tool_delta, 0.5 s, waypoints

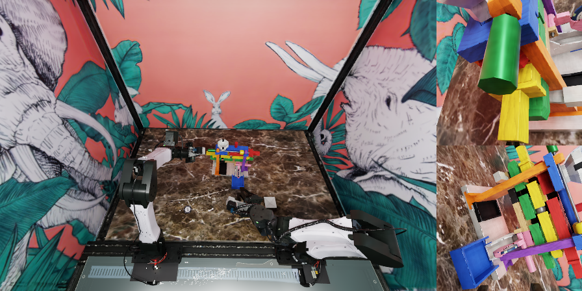R 110 731 341, -38 27 89, 36 -84 41, 30. L -68 739 564, 86 42 29, 4 51 -86, 0. Camera 874, 1 77 64, 100 -1 0

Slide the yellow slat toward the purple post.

R500500500500500500499 L510498514501497500500
